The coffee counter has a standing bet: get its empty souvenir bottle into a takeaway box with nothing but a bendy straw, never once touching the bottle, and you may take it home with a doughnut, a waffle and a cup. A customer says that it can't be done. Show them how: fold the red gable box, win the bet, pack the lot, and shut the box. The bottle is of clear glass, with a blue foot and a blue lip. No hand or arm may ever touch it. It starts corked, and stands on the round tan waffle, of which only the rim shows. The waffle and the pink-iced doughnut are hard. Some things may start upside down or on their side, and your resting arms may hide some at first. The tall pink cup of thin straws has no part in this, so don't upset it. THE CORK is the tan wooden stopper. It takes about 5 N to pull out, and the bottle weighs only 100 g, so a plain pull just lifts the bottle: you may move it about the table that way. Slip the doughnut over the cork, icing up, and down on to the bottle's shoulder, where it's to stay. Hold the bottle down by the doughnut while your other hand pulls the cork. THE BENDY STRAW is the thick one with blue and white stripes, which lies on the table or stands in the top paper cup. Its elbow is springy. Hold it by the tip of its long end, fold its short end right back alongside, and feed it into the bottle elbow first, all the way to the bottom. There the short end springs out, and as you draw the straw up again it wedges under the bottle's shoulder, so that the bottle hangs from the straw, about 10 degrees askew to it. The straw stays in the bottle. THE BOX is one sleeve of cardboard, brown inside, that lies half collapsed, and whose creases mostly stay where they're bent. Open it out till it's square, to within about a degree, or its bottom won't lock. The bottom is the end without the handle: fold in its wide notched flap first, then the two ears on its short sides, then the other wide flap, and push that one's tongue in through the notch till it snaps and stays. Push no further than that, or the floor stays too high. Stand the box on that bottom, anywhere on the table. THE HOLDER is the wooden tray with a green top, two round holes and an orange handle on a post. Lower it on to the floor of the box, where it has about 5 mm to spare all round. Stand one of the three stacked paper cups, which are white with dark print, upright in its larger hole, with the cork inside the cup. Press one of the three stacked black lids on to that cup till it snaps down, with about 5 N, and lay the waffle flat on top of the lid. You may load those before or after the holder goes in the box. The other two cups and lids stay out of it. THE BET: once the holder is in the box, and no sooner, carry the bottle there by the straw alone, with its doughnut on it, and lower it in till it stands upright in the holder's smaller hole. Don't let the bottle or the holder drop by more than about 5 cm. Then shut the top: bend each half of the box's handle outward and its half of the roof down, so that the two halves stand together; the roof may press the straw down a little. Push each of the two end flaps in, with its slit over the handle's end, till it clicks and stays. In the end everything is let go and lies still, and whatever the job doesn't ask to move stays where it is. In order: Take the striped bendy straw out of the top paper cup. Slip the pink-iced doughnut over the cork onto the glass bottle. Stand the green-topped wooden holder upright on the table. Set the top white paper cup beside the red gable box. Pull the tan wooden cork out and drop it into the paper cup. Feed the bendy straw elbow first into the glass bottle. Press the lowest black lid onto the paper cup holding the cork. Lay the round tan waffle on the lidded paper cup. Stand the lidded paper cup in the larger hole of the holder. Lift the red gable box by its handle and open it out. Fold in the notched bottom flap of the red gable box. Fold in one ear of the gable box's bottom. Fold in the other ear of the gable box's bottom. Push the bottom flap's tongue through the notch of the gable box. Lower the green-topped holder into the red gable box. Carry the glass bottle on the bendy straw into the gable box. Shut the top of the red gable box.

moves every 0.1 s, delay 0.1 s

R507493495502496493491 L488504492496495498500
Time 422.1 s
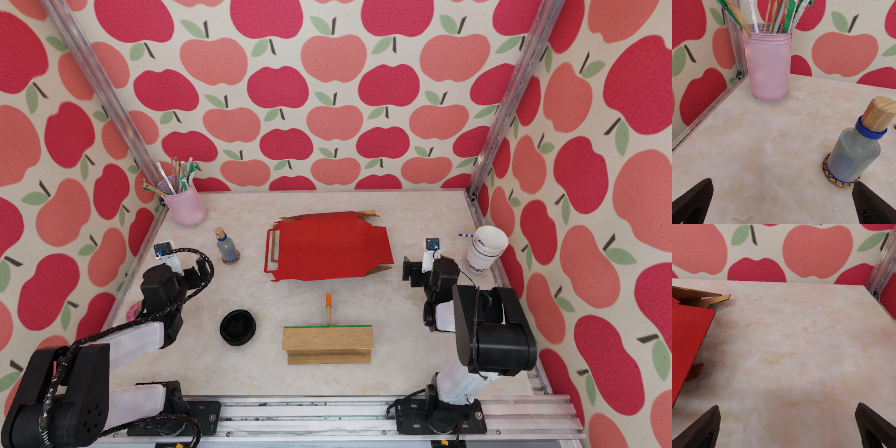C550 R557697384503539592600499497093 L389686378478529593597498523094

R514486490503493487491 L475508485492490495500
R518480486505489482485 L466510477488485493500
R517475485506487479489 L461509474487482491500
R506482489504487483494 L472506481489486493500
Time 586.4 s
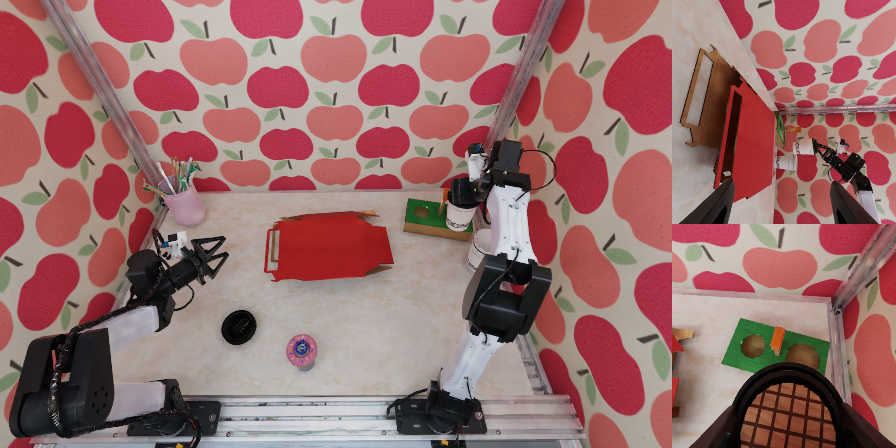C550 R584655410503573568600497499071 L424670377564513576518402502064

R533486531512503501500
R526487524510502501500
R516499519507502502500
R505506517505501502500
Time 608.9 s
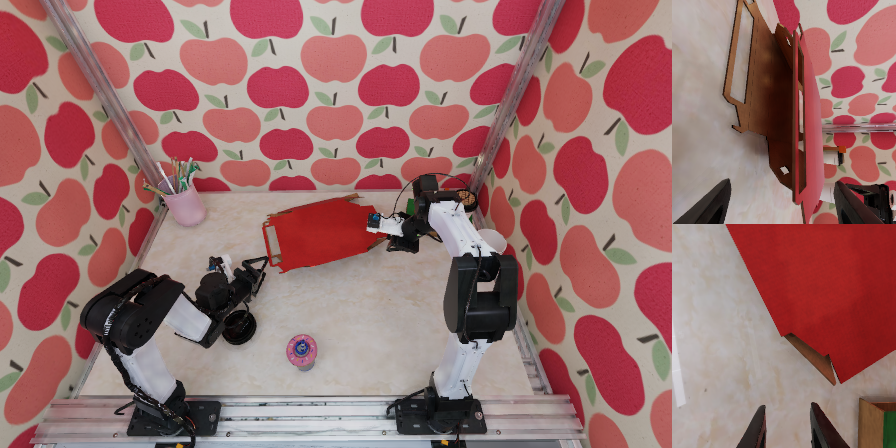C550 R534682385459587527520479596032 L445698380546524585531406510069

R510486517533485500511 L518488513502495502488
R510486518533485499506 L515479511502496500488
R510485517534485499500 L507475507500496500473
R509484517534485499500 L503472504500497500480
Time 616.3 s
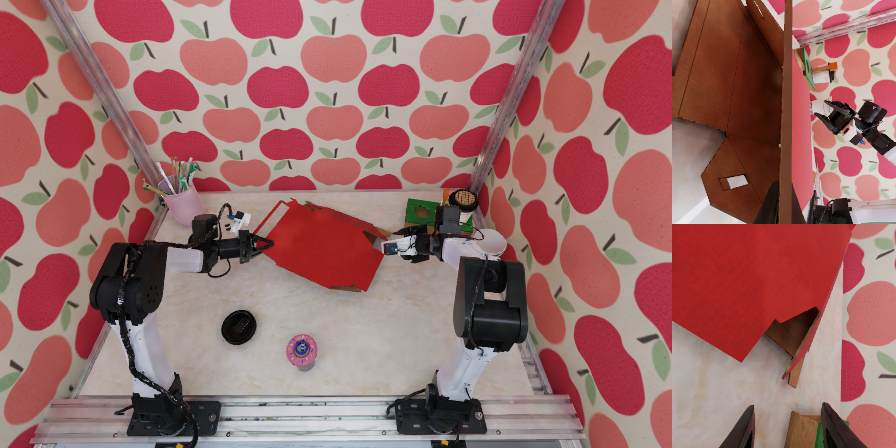C550 R541693395447562558496430571045 L448693395591525533532407483003

L500500496
L500500496
L500500496
L500500497
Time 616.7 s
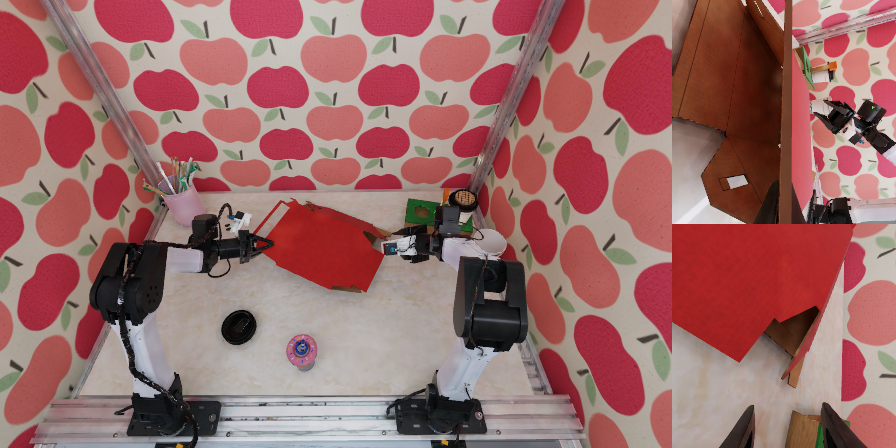C550 R541693395448562558496430572045 L448692395591525533532407483003

L500501497
L500501498
L500501498
L500502498
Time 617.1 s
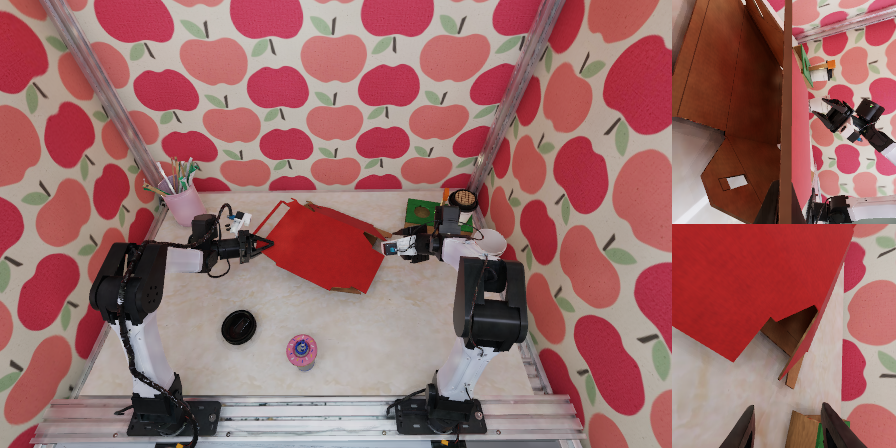C550 R541693395448562558496430572045 L448692395592525532531407483003

L500502498
R500508504501499500500 L499502498
R499517508502499500500 L499502498
R498524511503498500500 L500502498
R497526511505498501500 L500502498
R494521514505498501500 L500502499
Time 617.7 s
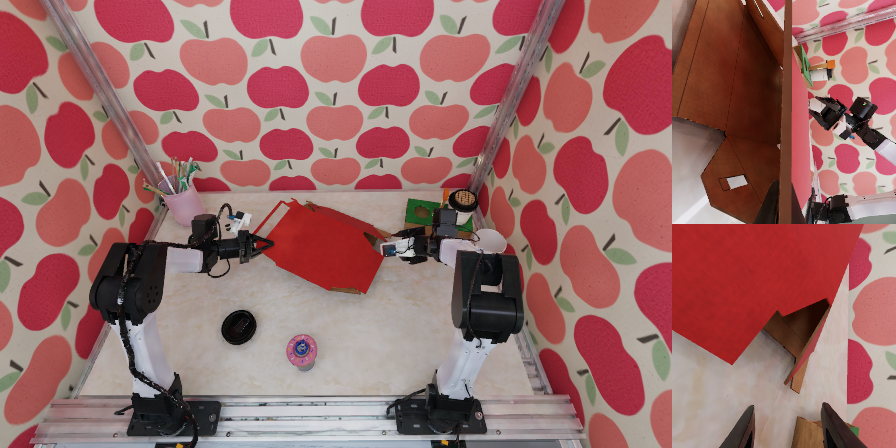C550 R541699397447562558496430571045 L448692395592525532531406483003

R490514517506498501500 L500502499
R485505521505498501500 L500502498
R484498524505499501500 L500502498
R485492528504500501500 L500502499
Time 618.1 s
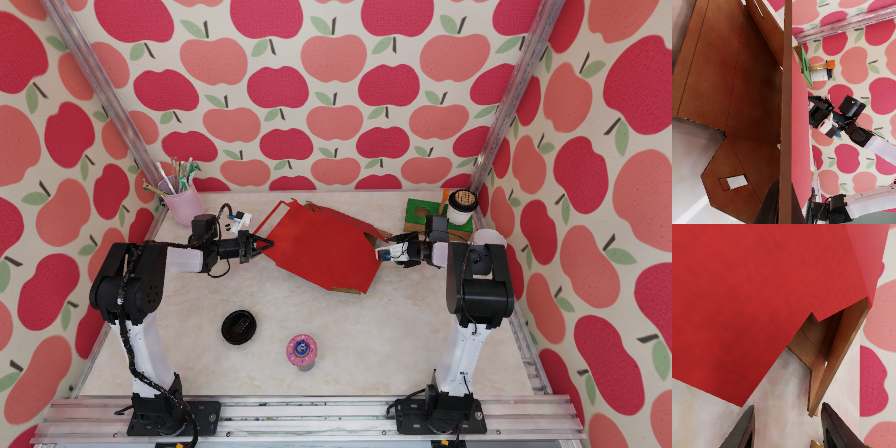C550 R538707400446561557495429571045 L448692395592525532531406483003

R488489529504501500500 L500502499
R489490527503501500488 L500502499
R490491525502501500488 L500502499
R490492523501501500482 L500502498
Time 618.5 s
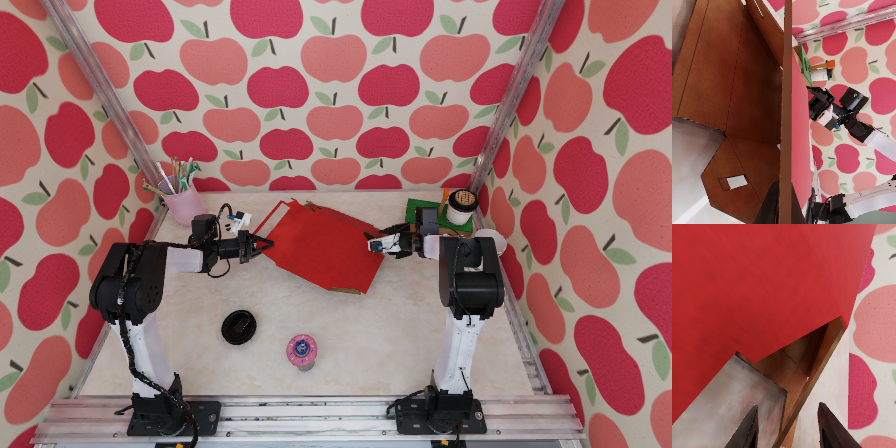C550 R533705408445559559495427568037 L448692395592525532531406483003

R490493522500502500489 L500502499
R493494515500501500472 L500502498
R496494508500501500478 L501502498
R499496502499500501493 L502502498
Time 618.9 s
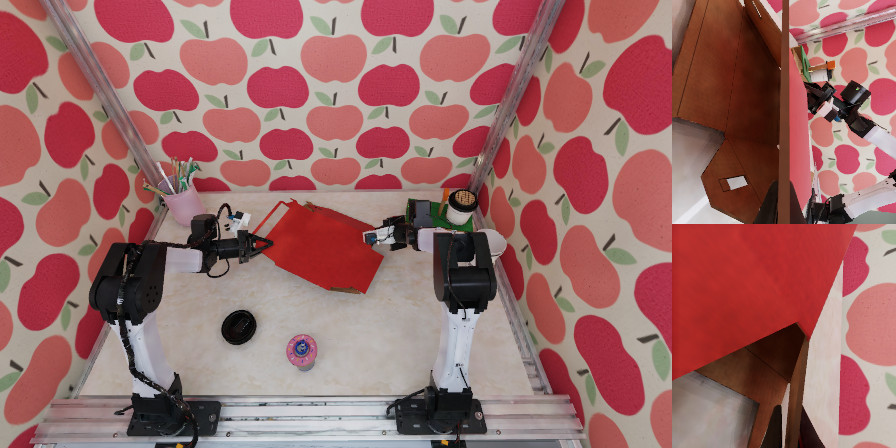C550 R530704415446558561495426567005 L448692395592524532531406483003

R499502497497500501500 L502502498
R499501497497500501500 L502502498
R499502497497500501500 L502502498
R499500497494500503498 L502499499
R498498496491501505498 L502496499499501499498
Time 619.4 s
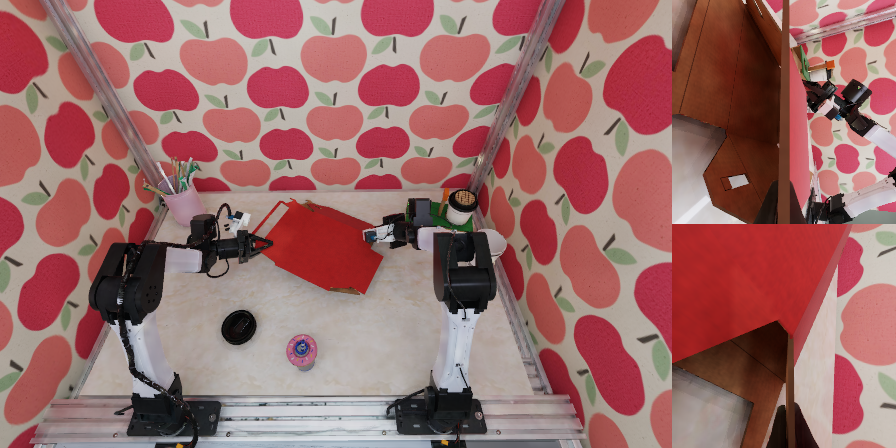C550 R530703416446558562495425566003 L448692395592524532531406483003

R498496496488501507498 L502493500
R497494497486501509498 L502490501499501498498
R497494497485501511498 L503487501
R497493496484502513498 L504484502498501497498
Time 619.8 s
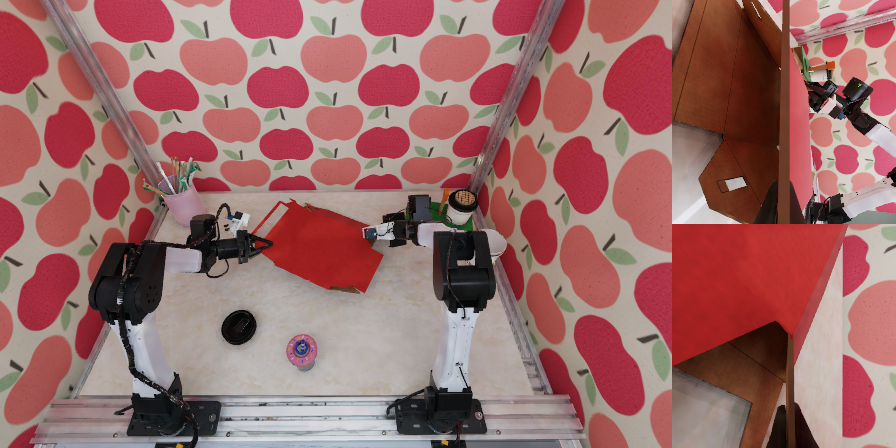C550 R530702416445561557498431572003 L447692395591524532531406484003

R496493494482502514498 L504483503498501497498
R496493493480502516498 L504481503498502497498
R496493492479502517498 L504481503497502496498
R496494490477502517498 L505482503497502496498
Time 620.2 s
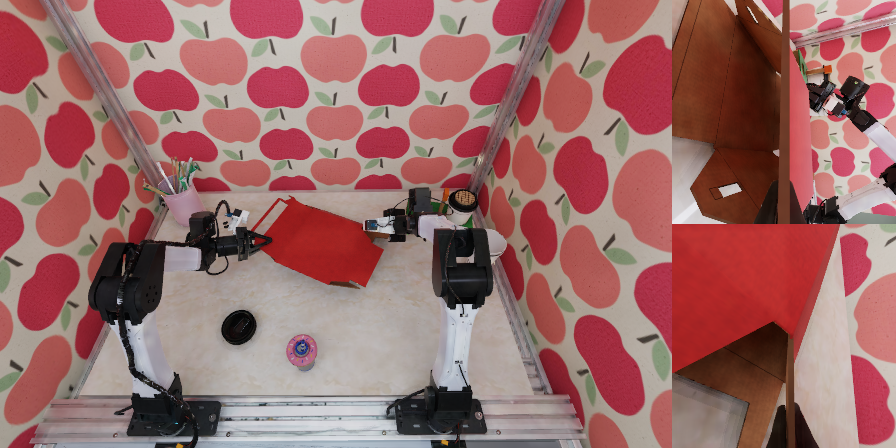C550 R529701417442563551505440580003 L447690397592523533529406485003

R496495489476503517498 L505484502497502496498
R496495489476503517498 L506485503497502496498
R496496488475504517498 L506487503497503496498
R497497487474504517498 L506489504496503495498
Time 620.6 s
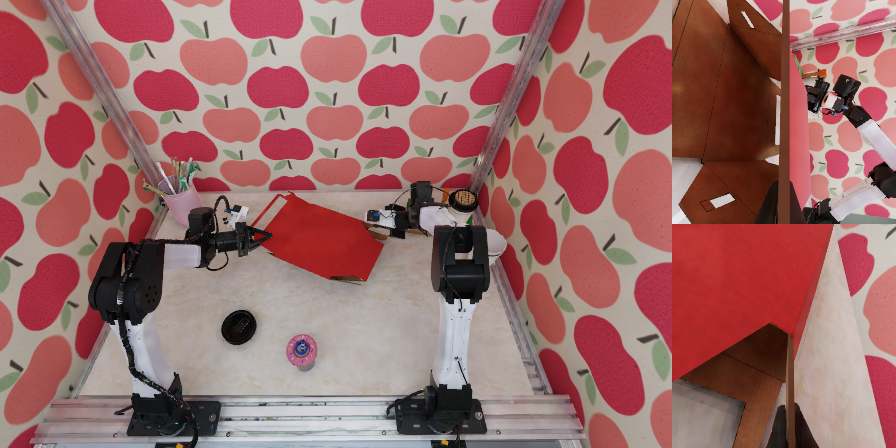C550 R528700417436564543513454588003 L448687399592522533527405486003

R497498487474504517498 L506491504496503495498
R498499487474505516498 L506493505496503495498
R498500486474505516498 L506495504496503496498
R498501486474505516498 L506497504496503496498
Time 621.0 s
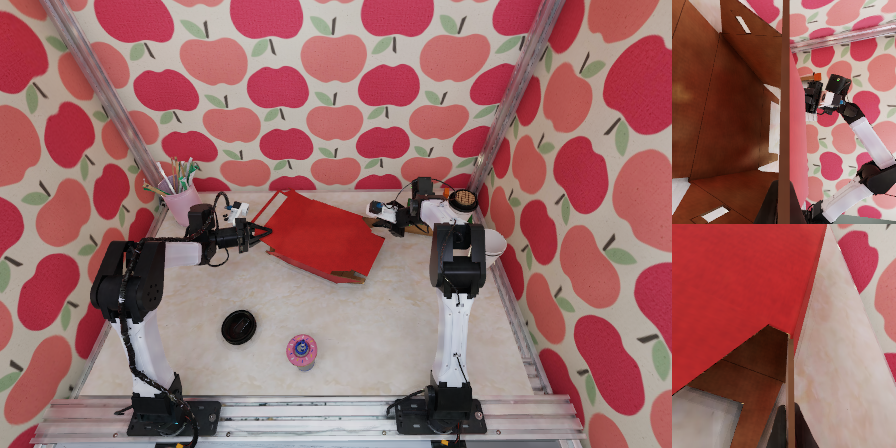C550 R527699417431564535520471594003 L448685401592520533525404488003

R499501486475505515498 L506499503496503496498
R499502486475504514498 L506500503496503496498
R499503485476504514498 L506501502496503496498
R500503484476504513498 L506502501496503497498
